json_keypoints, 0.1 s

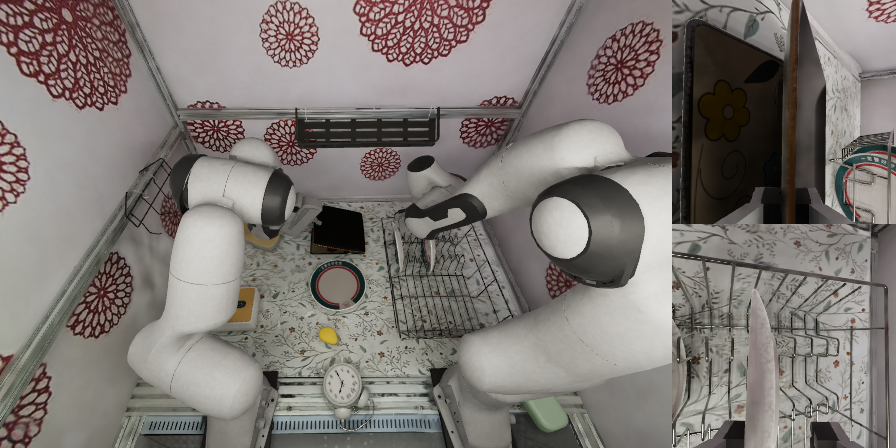R 431 -271 190, 0 -35 -94, -1 -94 35, 31. L 558 117 72, 0 -81 -59, -1 -59 81, 4. Camera -136 47 897, 64 0 -76, -2 -100 -1
{"right": {"points": [431.5, -228.5, 301.9, 431.6, -246.6, 180.5, 431.1, -294.5, 198.5]}, "left": {"points": [558.8, 213.7, 143.0, 558.2, 109.7, 81.9, 558.3, 123.8, 62.5]}}

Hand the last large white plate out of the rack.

{"right": {"points": [433.1, -215.1, 292.1, 432.5, -247.7, 173.7, 432.1, -293.3, 197.5]}, "left": {"points": [559.1, 214.5, 141.3, 558.3, 111.8, 78.5, 558.4, 123.6, 62.4]}}
